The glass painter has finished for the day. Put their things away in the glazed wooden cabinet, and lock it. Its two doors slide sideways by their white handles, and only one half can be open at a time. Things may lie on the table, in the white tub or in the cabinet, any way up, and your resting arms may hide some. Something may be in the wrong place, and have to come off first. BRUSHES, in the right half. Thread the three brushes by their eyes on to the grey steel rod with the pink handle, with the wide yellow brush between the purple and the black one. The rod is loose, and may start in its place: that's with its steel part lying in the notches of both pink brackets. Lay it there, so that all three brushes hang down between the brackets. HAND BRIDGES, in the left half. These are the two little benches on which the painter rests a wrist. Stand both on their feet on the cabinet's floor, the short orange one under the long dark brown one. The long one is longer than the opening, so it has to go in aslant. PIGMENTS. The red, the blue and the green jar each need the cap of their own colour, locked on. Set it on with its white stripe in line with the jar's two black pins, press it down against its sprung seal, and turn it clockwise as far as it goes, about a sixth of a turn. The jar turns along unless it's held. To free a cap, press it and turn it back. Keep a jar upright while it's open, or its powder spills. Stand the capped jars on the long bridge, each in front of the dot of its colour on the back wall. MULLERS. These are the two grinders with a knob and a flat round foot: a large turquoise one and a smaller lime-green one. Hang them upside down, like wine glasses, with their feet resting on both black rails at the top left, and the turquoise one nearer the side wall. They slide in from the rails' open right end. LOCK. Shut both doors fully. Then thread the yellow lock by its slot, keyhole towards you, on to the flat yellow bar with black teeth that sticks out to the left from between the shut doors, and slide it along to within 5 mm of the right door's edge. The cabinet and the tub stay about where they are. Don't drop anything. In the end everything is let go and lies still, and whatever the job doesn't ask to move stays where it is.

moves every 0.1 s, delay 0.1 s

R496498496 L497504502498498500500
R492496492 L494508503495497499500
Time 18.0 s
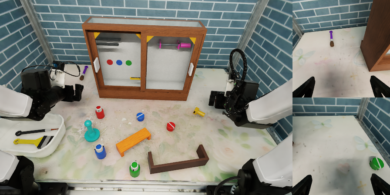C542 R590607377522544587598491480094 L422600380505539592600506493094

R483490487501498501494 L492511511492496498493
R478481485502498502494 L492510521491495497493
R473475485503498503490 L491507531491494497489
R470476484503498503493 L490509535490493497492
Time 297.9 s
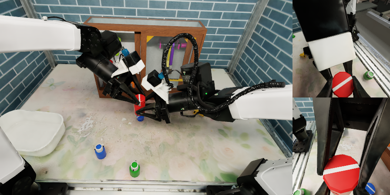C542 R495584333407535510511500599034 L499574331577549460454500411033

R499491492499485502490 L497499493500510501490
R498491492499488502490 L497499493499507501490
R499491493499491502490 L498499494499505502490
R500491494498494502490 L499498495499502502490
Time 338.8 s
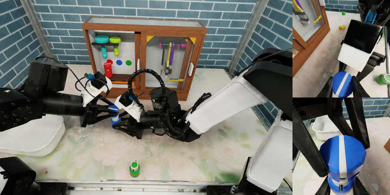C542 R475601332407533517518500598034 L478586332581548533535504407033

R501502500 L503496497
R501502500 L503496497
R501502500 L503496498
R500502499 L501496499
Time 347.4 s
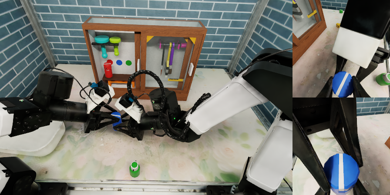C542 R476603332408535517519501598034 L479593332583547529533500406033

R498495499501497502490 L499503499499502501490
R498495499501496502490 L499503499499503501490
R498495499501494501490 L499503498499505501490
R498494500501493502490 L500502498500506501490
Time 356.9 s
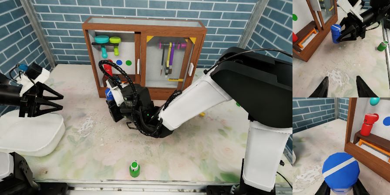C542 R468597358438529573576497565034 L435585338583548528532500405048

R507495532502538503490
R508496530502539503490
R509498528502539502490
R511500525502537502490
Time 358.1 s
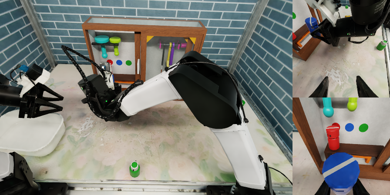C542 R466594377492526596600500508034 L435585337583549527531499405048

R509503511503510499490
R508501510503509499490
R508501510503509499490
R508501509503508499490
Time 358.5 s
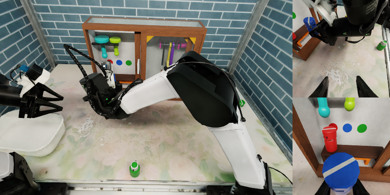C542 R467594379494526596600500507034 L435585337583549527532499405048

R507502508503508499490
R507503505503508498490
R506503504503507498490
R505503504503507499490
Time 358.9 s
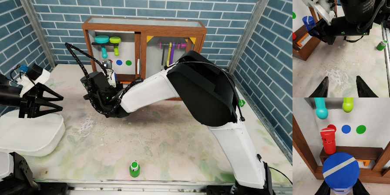C542 R467594380494526596600500506034 L435585337583549527532499405048

R505502504503507499490
R506501503503507499490
R506499502502506499490
R505496501502504500490
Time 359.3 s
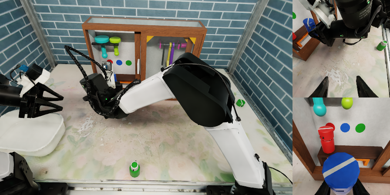C542 R468596381498525597600499502034 L435585338583548527532499405048

R503496500502503500490
hold
hold
hold
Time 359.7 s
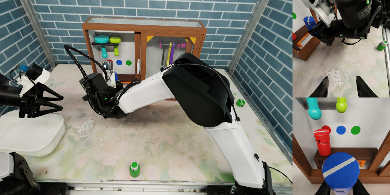C542 R469594381502523597600498498034 L435585338583548527532499405048

hold
hold
hold
hold
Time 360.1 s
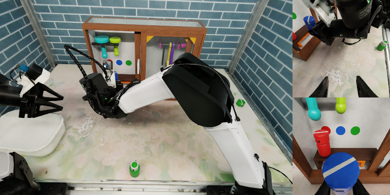C542 R469594381502523597600499498034 L435585338583548528532499405048

hold
R499502500
R499502500
hold
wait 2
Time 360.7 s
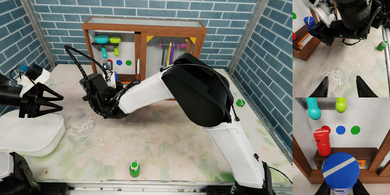C542 R469595381502523597600499498034 L435585338583548528532499405048

hold
R500500503
R500499506499499501490
R499499513
R499499520500498502490
R500500527500498502490
R501501530500498502490
R498500530500497502490
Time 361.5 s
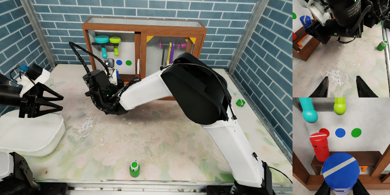C542 R470595387502523597600500498034 L435585338583548528532499405048

R496498528500497502490
R496499525500497501490
R497501522499497500490
R497502514499497499490
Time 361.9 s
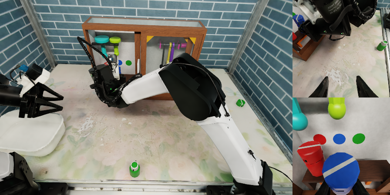C542 R470595396502523597600501498034 L435585338583548528532499405048

R497502513499497499490
R497502512499497499490
R497501511
R498500511
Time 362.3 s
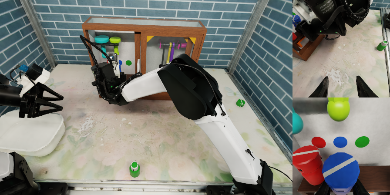C542 R470596400500523597600501499034 L435585338583548528532499405048

R498500510500498501490
R497501508
R498503505
R498503503
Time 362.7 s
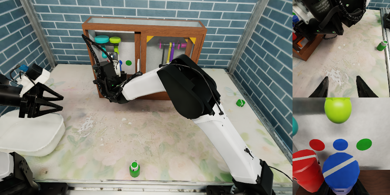C542 R470597402500523597600501500034 L435585338583548528532499405048

R499503502
R498500503
R498499503
R498499503
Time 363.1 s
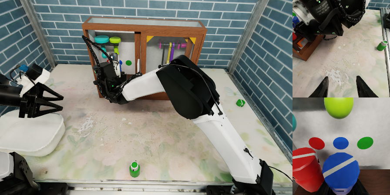C542 R470597402500523597600501500034 L435585338583548528532499405048

R498498503
R498499503
R498499503
R498499503
R499499503
R499499502
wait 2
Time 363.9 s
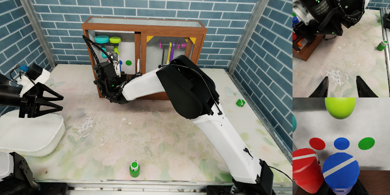C542 R469597403499523597600501501034 L435585338583548528532499405048

hold
hold
R500499500500500501514
hold
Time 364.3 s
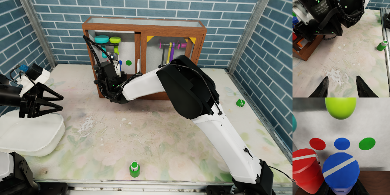C542 R469597403498523597600502501034 L435585338583548528532500405048

hold
R500500500500501500490
R500500499500501500489
R500501499500500500493
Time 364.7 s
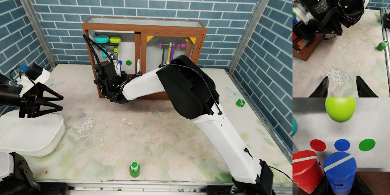C542 R469597403498522597600503501039 L435585338583548528532500405048

R501503499
R501504499
R501504499
R501504499
R501503499
R501504499
R501503499
R501504499
R501503499
R501503499
R501502499
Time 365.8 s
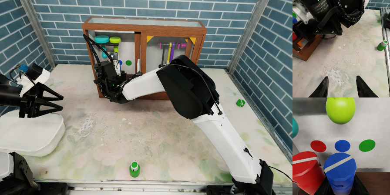C542 R469597403498522597600503501036 L435585338583548528532500405048

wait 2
R499493496501501501500
R499486492
R500485485
R502484480
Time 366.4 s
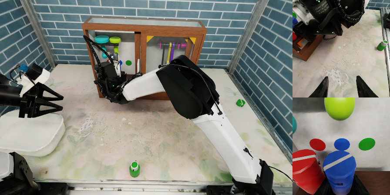C542 R469598403498523597600502501036 L435585338583548528532500405048

R502478471502502503500
R502468465503502505500
R508468464502504505500 L504502497500502499500
R514469467501506505500 L508504495500504499500
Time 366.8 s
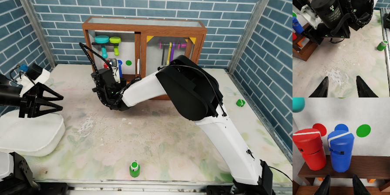C542 R470600394499525597600499502036 L435585338583548528532500405048

R524477478499510505504 L518509489500510498500
R532487486497512504500 L528513483499515497500
R537493491495514504500 L536519478498519496505
R539494492495514503500 L538521476498520495505
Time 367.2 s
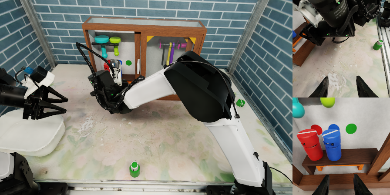C542 R474598387504527596600502496039 L440586335586548519522500402049

R535491494496513503500 L533519480498517495500
R537488495497513503500 L532519481499516495500
R538487494497514503500 L533519481499517495500
R536488494498513502500 L531519481499516495500
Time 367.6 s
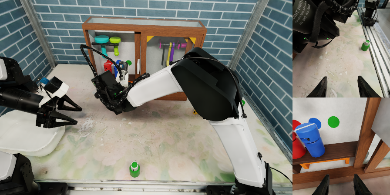C542 R482600385512533594599504486039 L451591328589545501502499400053

R537488492498513502500 L532519481498516495500
R540489491497513502500 L533519481499517495500
R538488491498512501500 L531518482498515496500
R540487490498513501505 L532519481497515496500
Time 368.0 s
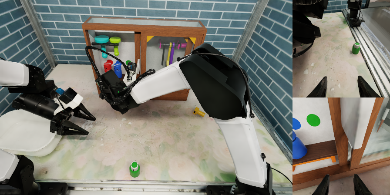C542 R491601383520537591597506476039 L461596322589542483481500402053

R542487488498514501505 L533520481497515496500
R539488488498513500500 L530519482496514496500
R545489486498515500500 L531519482496515496505
R550489483498516500500 L532519481497515496505
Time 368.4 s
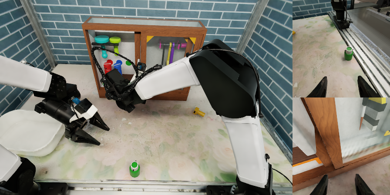C542 R499601380528541587594508466043 L471600316585539466463500407054

R549489483498516499500 L530518482497514496500
R551488481498516499500 L526515486498512497500
R553487479498517499500 L522513490498510497500
R557488476498518498500 L523511491498510497500
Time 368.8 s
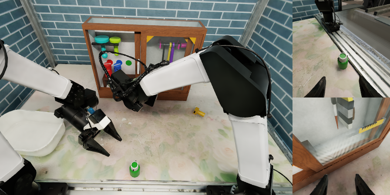C542 R511601376538546580588509453043 L480605309579537451448499415057

R544487482499513498500 L516508493498506497500
R544488481499513497500 L511507494498504498500
R547488478498514497500 L508506495498503499500
R553488475498516498500 L508507494497504499500
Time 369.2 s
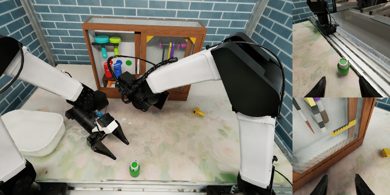C542 R521601372547548574581510442043 L485607308576535446442501419057

R545488479498513497500 L507507495497503499500
R545488477497513497500 L504505496497502499500
R546490475496513498500 L502504497
R552491472495515498500 L502504497
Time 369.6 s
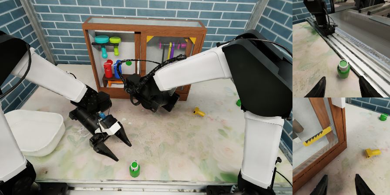C542 R533600367556549567572511431043 L486608307575534444440501420057

R544491476496512498500 L501504496
R543491475496512497505 L501504496
R544492473495513497505 L500503497
R551492470494515497500 L500502498
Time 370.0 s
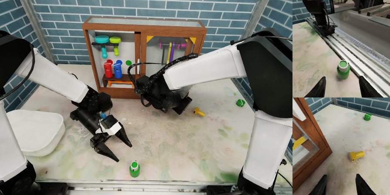C542 R544600362563552558562511423047 L487608307575533443439500421057

R542491475494512497500
R543491474494513497500
R544492473494513496500
R551493470493515496500
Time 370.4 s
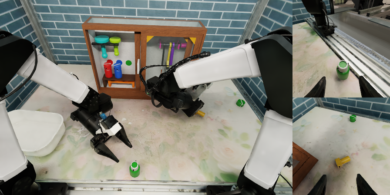C542 R555600357569554549551512415048 L487608306575533442439500421057

R542492474494512496500
R541491475494513496500
R544492475493514496500
R551494473492516495500
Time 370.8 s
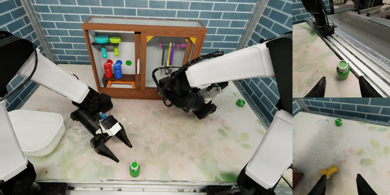C542 R566600352574555538538511408048 L487609306575533442439500421057

R540493476493512495500
R538493480493511495500
R541494483492513496500
R547495483492515496500
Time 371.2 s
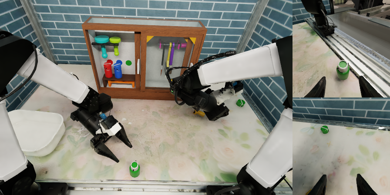C542 R578601349579555525524510403048 L487609306575533442439500421057

R548497489492516496500
R545500494492515496500
R536500498492511496500
R533502508492510496505
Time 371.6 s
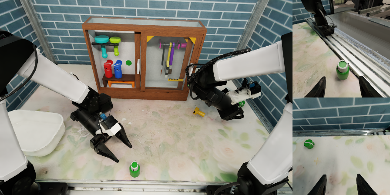C542 R593602347583556507503508400048 L487609306575533442439500421057

R531501516492510496505
R523498513493507496500
R521499515493506496500
R518499517492505496500
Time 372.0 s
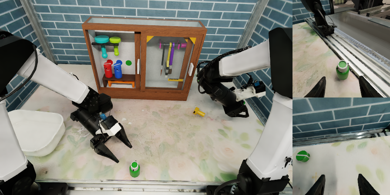C542 R602606352583556496490507401052 L487609306575533442439500421057

R519501526492505495500
R520503528491506495500
R517503528490504495500
R514501529490503495500
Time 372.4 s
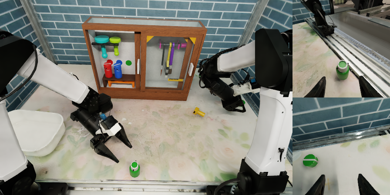C542 R607610364582556490483508402052 L487609306575533442439500421057

R511497517490502495500
R510497515490501495505
R510496513489501495505
R510497516490501495500
